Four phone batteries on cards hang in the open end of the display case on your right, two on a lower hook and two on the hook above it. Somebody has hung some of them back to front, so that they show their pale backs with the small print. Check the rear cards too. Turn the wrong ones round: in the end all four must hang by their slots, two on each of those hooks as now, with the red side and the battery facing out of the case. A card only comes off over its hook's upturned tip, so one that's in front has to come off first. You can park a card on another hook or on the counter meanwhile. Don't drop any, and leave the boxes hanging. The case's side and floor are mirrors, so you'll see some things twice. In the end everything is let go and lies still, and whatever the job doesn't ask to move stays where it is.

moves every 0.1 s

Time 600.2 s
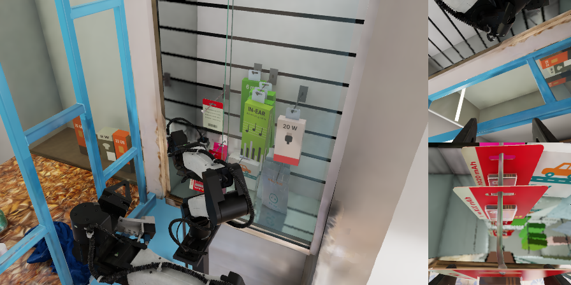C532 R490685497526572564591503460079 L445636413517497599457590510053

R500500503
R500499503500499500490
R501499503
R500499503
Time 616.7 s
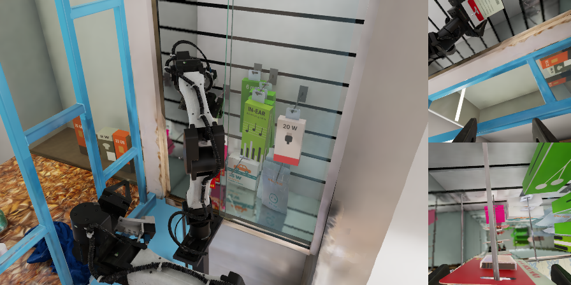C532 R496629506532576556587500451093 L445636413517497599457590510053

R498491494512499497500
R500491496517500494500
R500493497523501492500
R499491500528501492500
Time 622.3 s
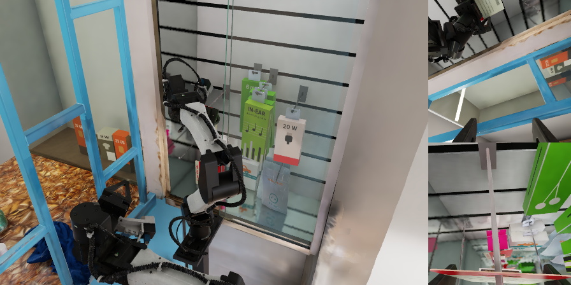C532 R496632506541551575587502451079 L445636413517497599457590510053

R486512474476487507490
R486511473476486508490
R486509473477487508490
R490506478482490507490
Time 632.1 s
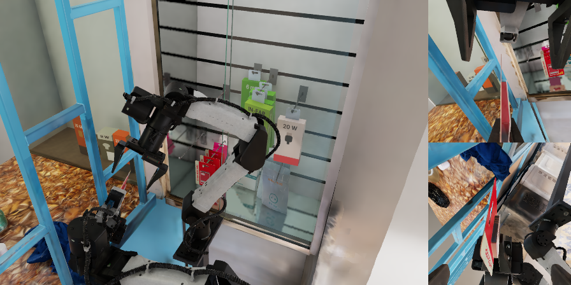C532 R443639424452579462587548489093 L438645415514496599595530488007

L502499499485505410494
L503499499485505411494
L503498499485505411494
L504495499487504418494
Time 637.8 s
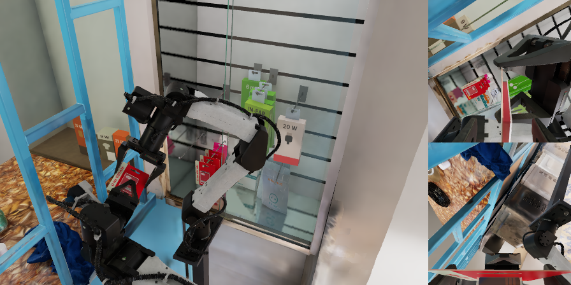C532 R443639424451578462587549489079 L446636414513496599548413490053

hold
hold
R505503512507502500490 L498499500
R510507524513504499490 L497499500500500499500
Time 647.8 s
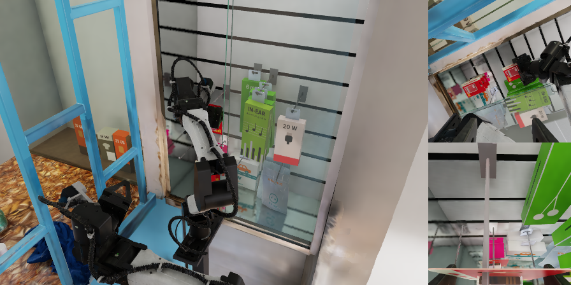C532 R499631509541545579589499455079 L443636414515497599544411491053

R490505503499493503490
R490505503499493503490
R491505503498494503490
R493504502498496502490
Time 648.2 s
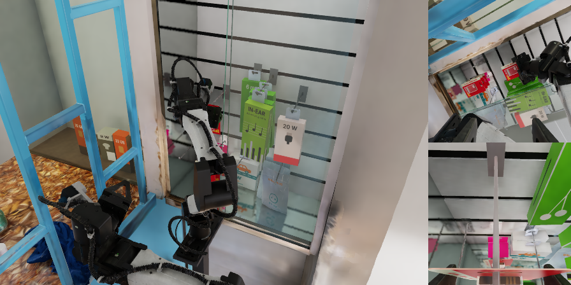C532 R497632510537546581591501458079 L443636414515497599544411491053

R496504500498497502490
R498502499
hold
R500502499
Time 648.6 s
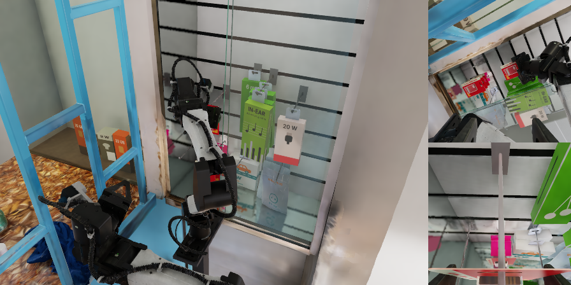C532 R496632510535547581592502460079 L443636414515497599544411491053

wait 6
R501502499
R501503499
R501503499499500499516
R501503499499500499516
R501503499499501499512
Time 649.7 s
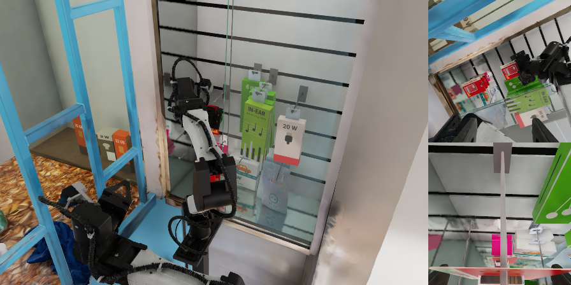C532 R496633510534548581592502461093 L443636414515497599544411491053

R502503499
R502502499
R502502499
R502502495499500499500
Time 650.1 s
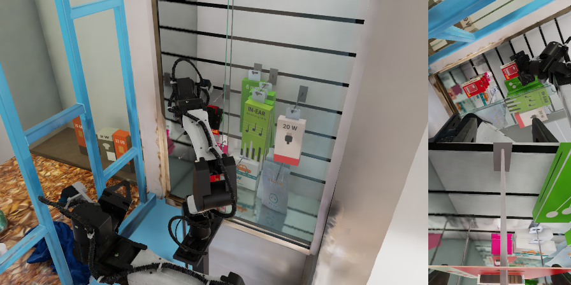C532 R496633510534548581592501461093 L443636414515497599544411491053

R502504490498498499500
R502504486499499499500
R502502485
R502499483501502500500
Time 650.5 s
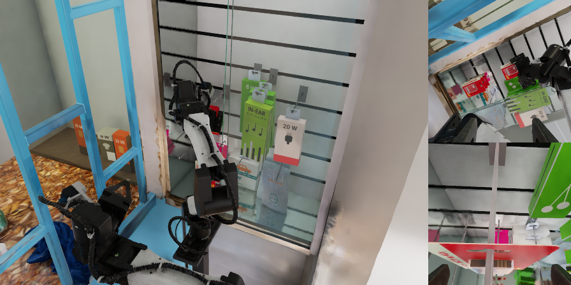C532 R497634506534549581592500461093 L443636414515497599544411491053

R502499481501505499500
R495502478504504499500
R491505476507504498500
R486518478512501499500
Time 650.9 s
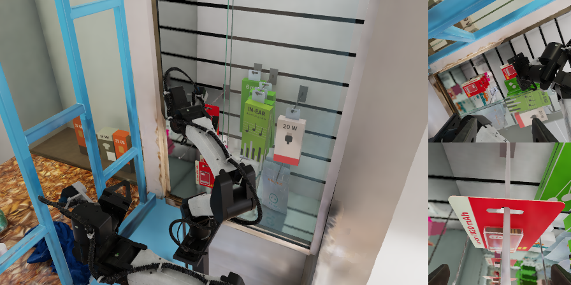C532 R490636500529546584594501467093 L443636414515497599544411491053

R485528482515501501500
R487542489511502503500
R487548495508502505500
R492552500504504508500
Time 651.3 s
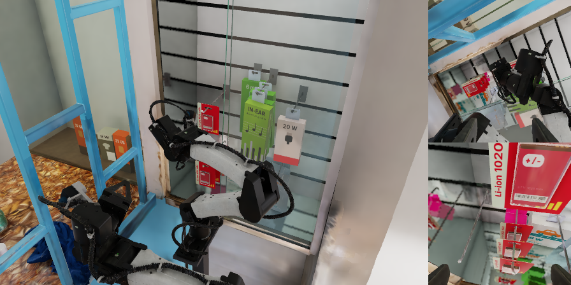C532 R483654496524543587596500474093 L443636414515497599544411491053

R493552504502505510500
R498550508501506509500
R501551510499506508500
R505547511499507507500
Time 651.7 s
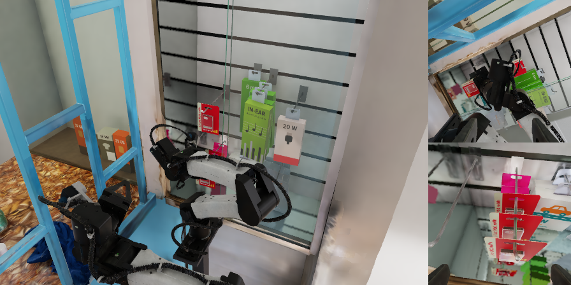C532 R485672496528546584595499468093 L443636414515497599544411491053

R506539511501505507500
R508530508501505504500
R511526505500505501500
R505511505502502502500
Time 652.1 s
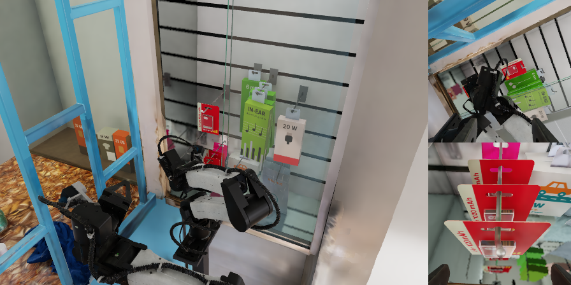C532 R490687497535550579592499460093 L443636414515497599544411491053

R500503505
R496496505503499502500
R496495505503499502500
R497495504
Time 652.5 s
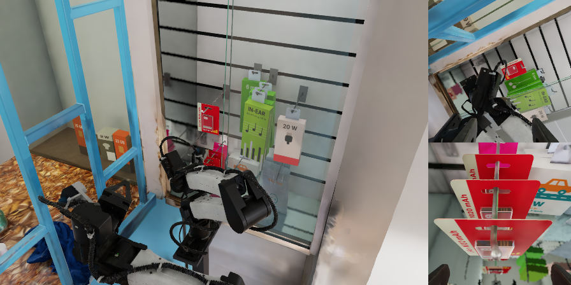C532 R491688497535550579591499459093 L443636414515497599544411491053

R497496504
R498497503
R498497502
hold
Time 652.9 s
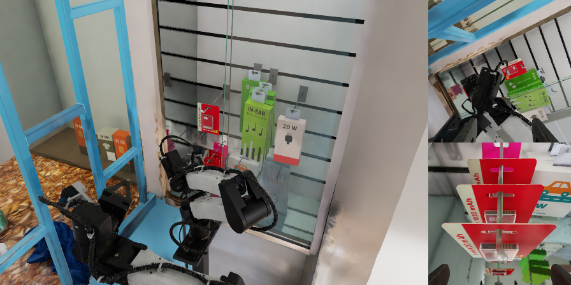C532 R490688498534549580592501460093 L443636414515497599544411491053

hold
hold
R497498505501499501500
R494496510502498502500
R495497512
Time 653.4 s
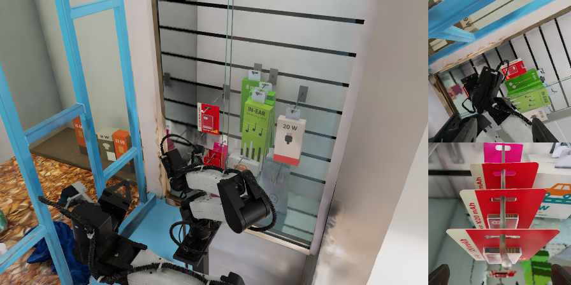C532 R490687499534548581592503460093 L443636414515497599544411491053

R496499512500498500500
R498500511
R499500510
R500500510
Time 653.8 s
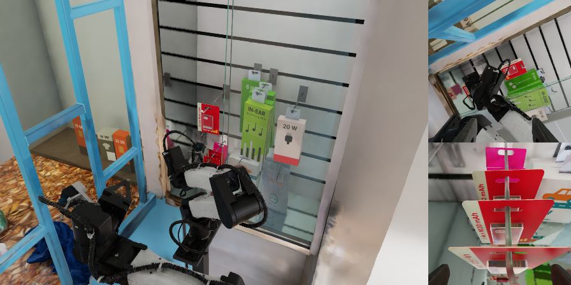C532 R490686502534548581592503460093 L443636414515497599544411491053

R500501509
R502503508499497499500
R503504506498497499500
R505505503498499499500
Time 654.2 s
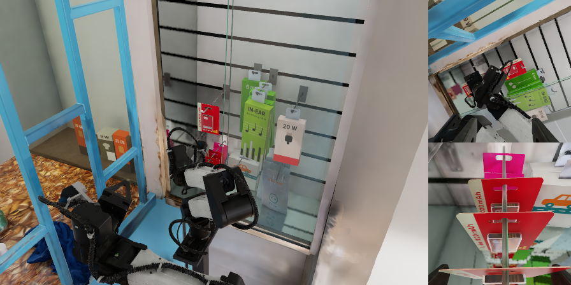C532 R492686504535548581591502459093 L443636414515497599544411491053

R505505501498500499500
R503505500
R501505500
R499505500
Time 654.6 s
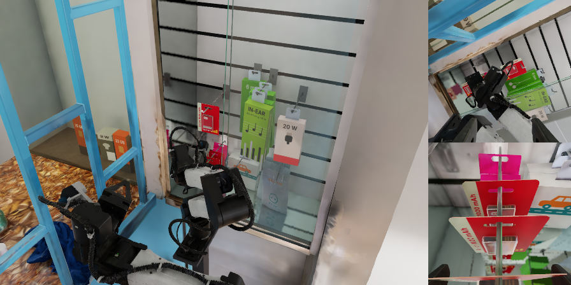C532 R493686505535548580591502459093 L443636414515497599544411491053

R499505500
R499505499
R499505499
R500504499
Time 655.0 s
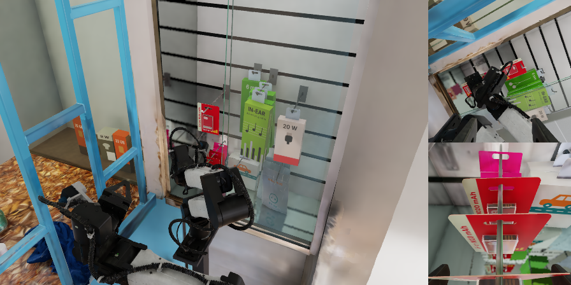C532 R493687505535549580591501459093 L443636414515497599544411491053

R499502500
hold
hold
hold
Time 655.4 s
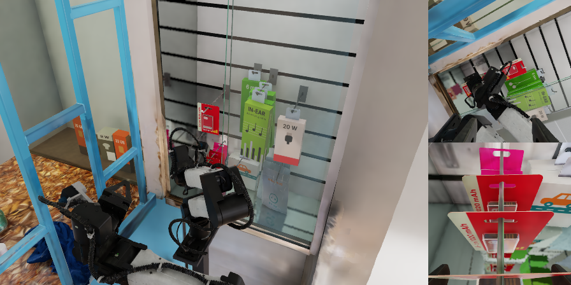C532 R493688505535549580591501459093 L443636414515497599544411491053

hold
R500500500500500500477
R500500500500500500477
R500500500500500500487
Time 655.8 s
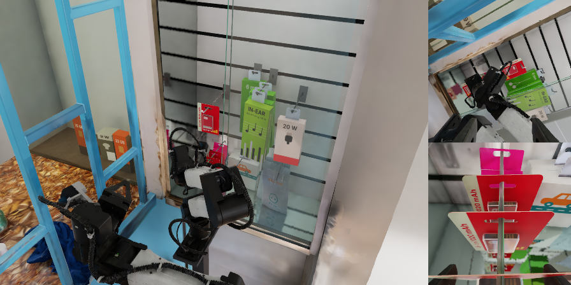C532 R493688505535549580591501460079 L443636414515497599544411491053

R500500500500500500492
R500500500500500500492
R500500500500500500492
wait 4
R498506493493500504490
R496512487485500508490
R494512482478500511490
